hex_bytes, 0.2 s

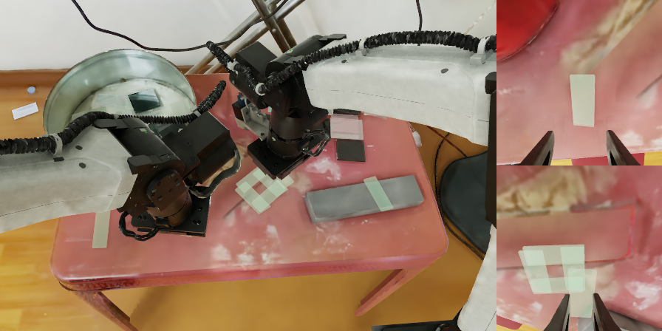R 71 535 291, 0 100 1, 76 -1 64, 22. L -91 539 198, 0 99 13, 100 1 -7, 50. Camera 582, 3 87 49, 100 -3 0

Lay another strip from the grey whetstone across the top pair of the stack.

8367DB8187F88057DCD297D77E182F80C8137D3750
